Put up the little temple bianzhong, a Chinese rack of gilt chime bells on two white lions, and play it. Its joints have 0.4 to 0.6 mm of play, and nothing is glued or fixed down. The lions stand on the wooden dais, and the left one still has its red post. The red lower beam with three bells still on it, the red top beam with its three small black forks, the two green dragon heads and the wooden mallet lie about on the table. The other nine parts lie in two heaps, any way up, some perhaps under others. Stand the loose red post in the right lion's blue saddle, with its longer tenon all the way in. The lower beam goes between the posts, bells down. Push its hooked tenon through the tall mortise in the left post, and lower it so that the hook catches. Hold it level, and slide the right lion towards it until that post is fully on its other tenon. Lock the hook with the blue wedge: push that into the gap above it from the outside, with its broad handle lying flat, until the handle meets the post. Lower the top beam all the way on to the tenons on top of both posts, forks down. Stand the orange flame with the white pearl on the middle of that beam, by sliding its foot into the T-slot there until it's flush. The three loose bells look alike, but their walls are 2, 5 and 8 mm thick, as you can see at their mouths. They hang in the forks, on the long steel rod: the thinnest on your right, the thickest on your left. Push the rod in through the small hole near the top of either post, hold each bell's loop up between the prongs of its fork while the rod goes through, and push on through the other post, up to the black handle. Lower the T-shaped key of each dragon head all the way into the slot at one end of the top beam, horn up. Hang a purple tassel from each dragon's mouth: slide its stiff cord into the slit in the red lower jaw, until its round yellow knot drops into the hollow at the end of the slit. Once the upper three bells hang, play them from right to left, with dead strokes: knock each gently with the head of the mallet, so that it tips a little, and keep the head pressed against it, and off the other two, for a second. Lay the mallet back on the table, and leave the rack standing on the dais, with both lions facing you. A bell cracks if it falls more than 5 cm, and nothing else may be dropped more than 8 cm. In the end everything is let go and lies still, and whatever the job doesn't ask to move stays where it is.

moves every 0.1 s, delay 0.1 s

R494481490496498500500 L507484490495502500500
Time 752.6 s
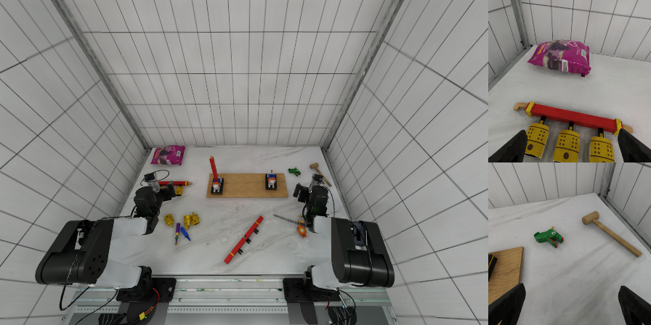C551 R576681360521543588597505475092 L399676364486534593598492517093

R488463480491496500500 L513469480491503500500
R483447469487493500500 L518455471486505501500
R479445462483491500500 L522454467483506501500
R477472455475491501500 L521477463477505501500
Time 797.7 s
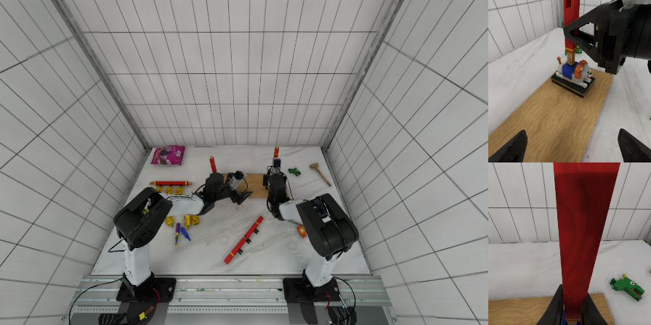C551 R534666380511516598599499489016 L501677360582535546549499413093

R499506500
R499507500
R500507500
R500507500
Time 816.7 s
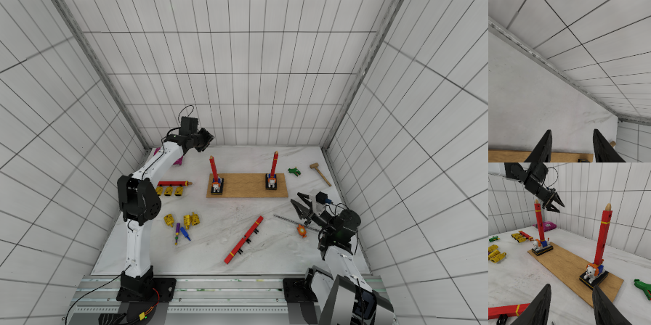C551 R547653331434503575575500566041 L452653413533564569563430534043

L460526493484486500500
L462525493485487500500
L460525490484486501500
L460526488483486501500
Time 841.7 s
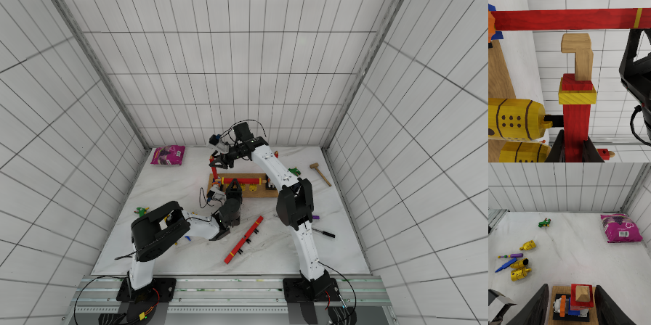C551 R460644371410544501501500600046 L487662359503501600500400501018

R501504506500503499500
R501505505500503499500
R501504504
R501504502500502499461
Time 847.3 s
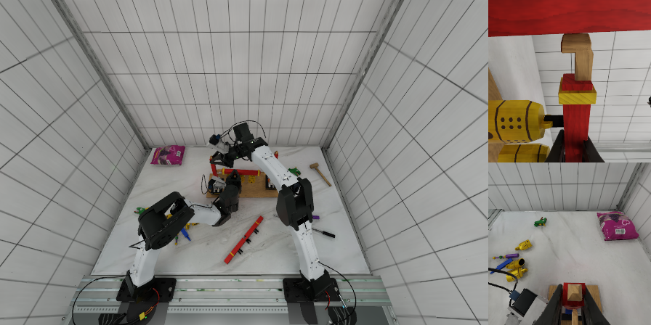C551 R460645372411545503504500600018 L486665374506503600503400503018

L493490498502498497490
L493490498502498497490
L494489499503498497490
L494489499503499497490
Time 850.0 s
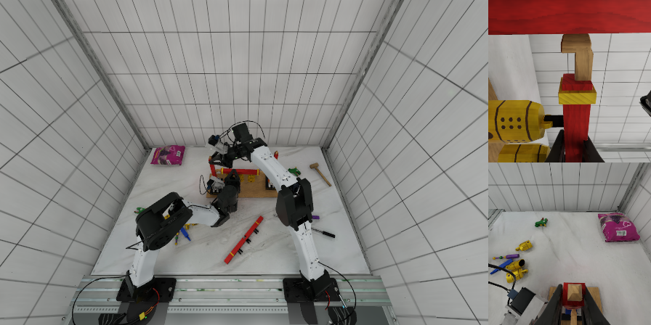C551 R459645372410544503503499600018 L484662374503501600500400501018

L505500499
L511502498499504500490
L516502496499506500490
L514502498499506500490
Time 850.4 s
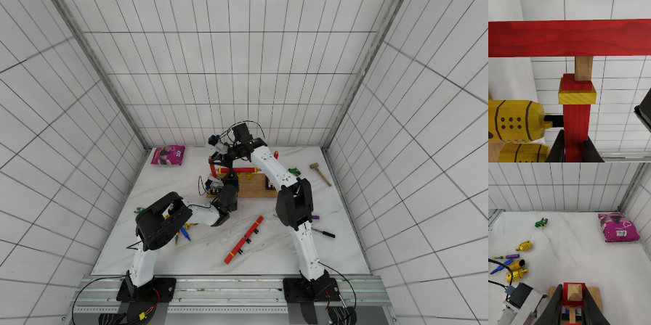C551 R459645372410544503503499600018 L482662374499501600501400501018

L512502500499506500490
L511502500499506500490
L511501500500506500490
L511500499500506500490
L511500499499506500490
L512499498499506500490
L513499496500506500490
L513500496499506500490
L513500496500506500490
L513501496500506500490
L512502495500506500490
L512503496500506500490
L512503496500506500490
L512504496500506500490
L512505496500506500490
L510505498499506500490
L509505499500506500490
L509505499500506500490
L509504499500506500490
L509503499500506500490
L508503499500506500490
L508503499500506500490
L508503498500506500490
L508502498500506500490
L508502498500507500490
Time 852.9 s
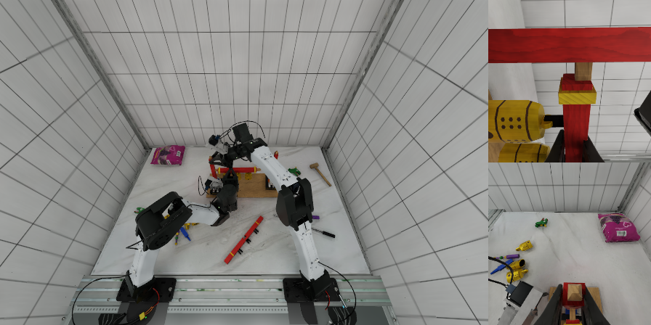C551 R459645372410544503503499600018 L481662375498501600501400501018

L508502497500507500490
L509502497500507500490
L509503497499507500490
L509503497499507500490
L509502497499507500490
L509502498499507500490
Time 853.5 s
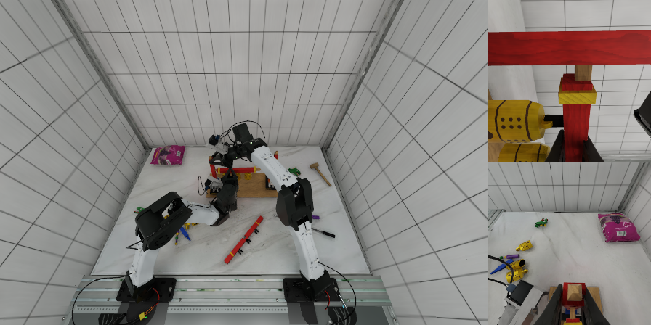C551 R459645372410544503503499600018 L481662374499501600501400501018

L509502498500506500490
L509502498500505500490
L508502499500504500490
L508502499500504500490
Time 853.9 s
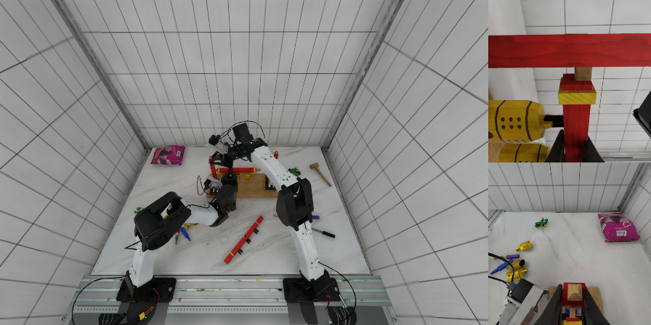C551 R460645372410544503503500600018 L481662374500501600501400501018

L507502499500504500490
L507502499500503500490
L506502499500503500490
L506502499
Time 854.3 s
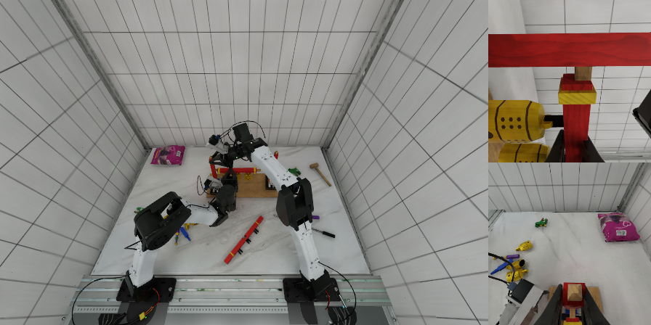C551 R460645372410544503503500600018 L481662374500500600500400500018

L505502500
L505502500
L504502500
L503502500
L502502501
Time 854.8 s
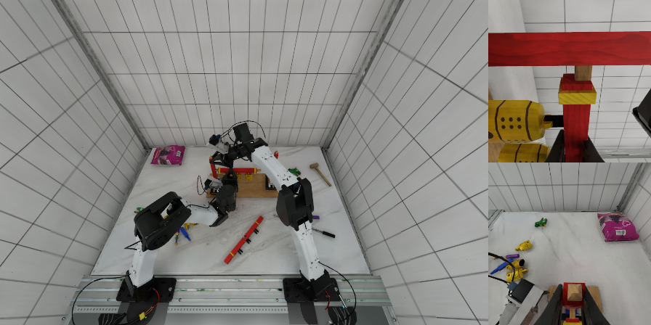C551 R460645372410544503503500600018 L482662374502500600500400500018

L501502501
R498499499 L502501500
L502501500
L502502500
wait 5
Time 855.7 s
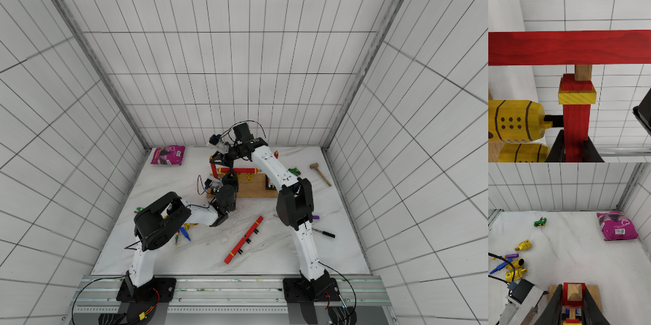C551 R460645372410544504504500600018 L482662374503500600500400500018

hold
L497501501
L495501500499500500490
L494501500
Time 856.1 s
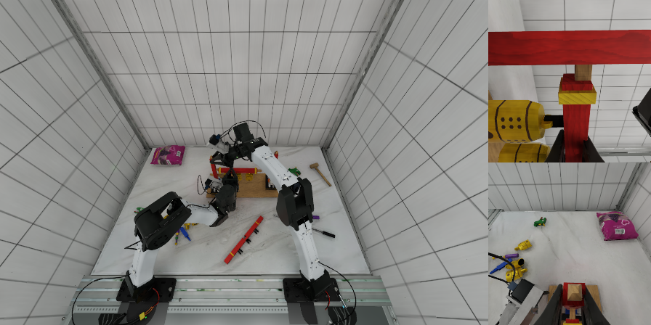C551 R460645372411545504504500600018 L483662374503500600500400500018

L493501498499501501490
L491501498
L489501498
L487501499
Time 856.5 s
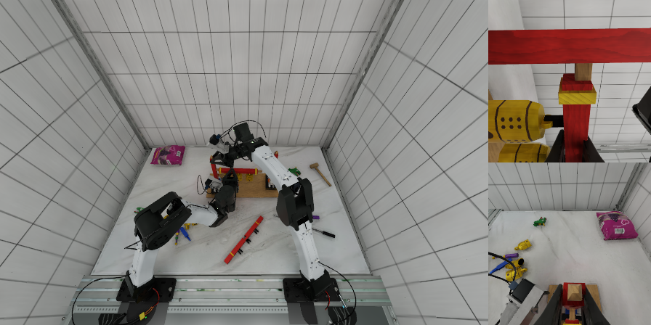C551 R461645372411545504504500600018 L483662374506499600500400499018

L486501500
L486501501498497501490
L486501501498497501490
L486501501498496501490
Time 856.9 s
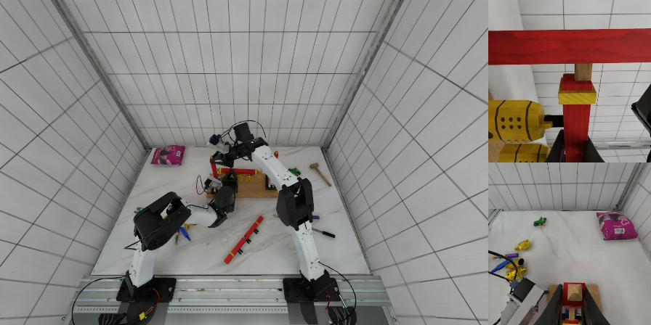C551 R461645372411545504504500600018 L483662373507499600500400499018

L486501501498496501490
L486501501498496501490
L487501502498496501490
L487501502498495500490
L488500502499495500490
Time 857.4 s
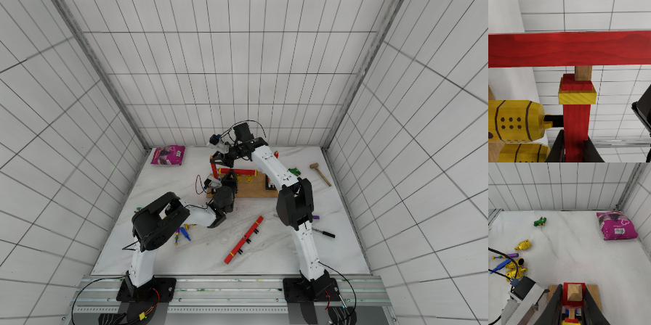C551 R461645372411545504504500600018 L482662373508500600501400500018

L490500502499496500490
L492500502500496500490
L493500501500496499490
L493500501500497499490
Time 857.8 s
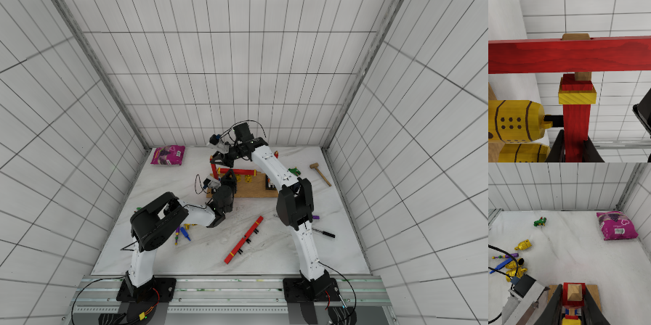C551 R460645372411545504504500600018 L482662373508501600501400501018

L494500501500497499490
L494500501500497499490
L494500501500497500490
L495500501
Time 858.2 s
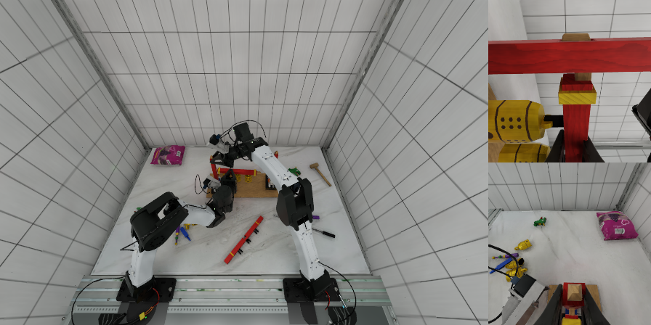C551 R460645372411545504504500600018 L481662373507501600501400501018

L495500501
L495500501
L496500501
L496500501
L503501498
L503501498
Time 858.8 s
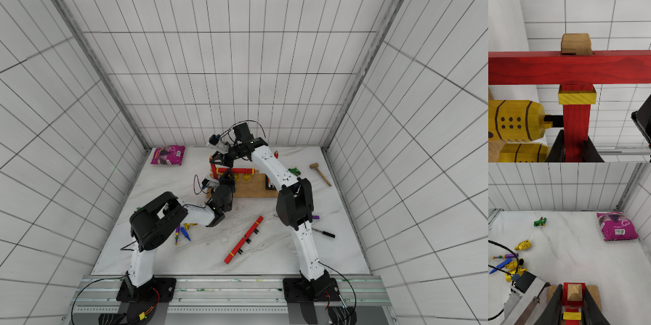C551 R460645372411545504504499600018 L480662374504501600500400501018

L503501498
L503500498
L503501499
L503501499
L503500499
L503500499
L502500499
L502500499
L502501499
L501502500
L500503500
L500504501499500500490
L500506501
L501507501
L502509499
L504511498499501501490
L504511499
L504510499
L504510499
L504511499
L504510499
L504510499
L504510499
L504509499
L504507499
L504503499
